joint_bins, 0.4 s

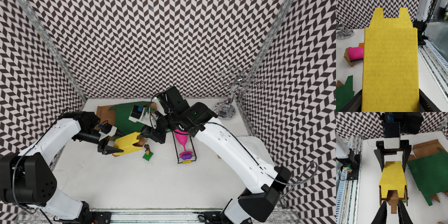R joints 43 94 105 -58 -30 -28, 249 43 320, 8 77 -63, 99 -12 -1, 17. L joints -1 95 75 -83 68 105, 262 147 214, -11 -93 -35, -99 11 0, 64. Camera -42 -53 797, 64 0 -77, 0 -100 -1

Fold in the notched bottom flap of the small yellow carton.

137 135 117 151 134 136 48 127 128 128 128 128 128 162
